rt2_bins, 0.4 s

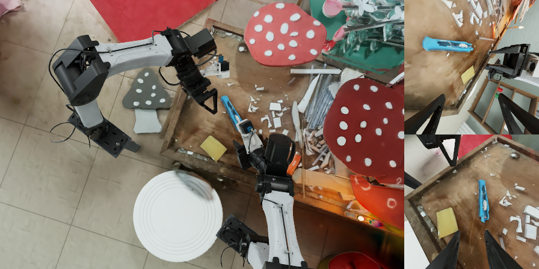R 244 -92 82, 24 64 -73, 90 -43 -7, 43. L 263 58 115, -23 -72 -66, -19 -63 76, 93. Camera 72 -66 1010, 12 9 -99, 60 -80 0

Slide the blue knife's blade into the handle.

0 123 124 127 128 127 128 0 128 128 129 128 127 128 0
